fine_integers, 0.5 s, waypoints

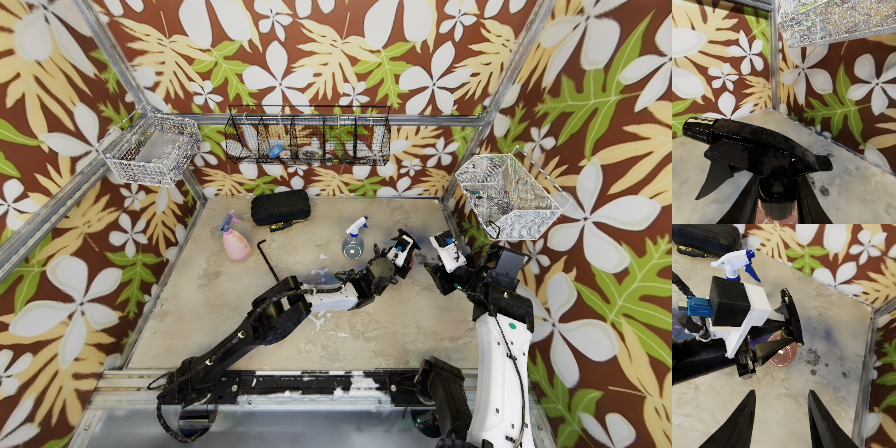R 267 -327 233, 74 24 -63, 43 -89 16, 42. L 371 -295 146, 74 -67 -2, -67 -74 -1, 30. Camera -48 -54 797, 62 -1 -78, 0 -100 1
26691,-32717,23295,-26987,-7213,-13313,4189,37130,-29479,14589,18106,-7144,17807,2964

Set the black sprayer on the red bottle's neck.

29479,-32000,23290,-27881,-8969,-10956,5180,35282,-27596,14733,18109,-7162,17816,4814
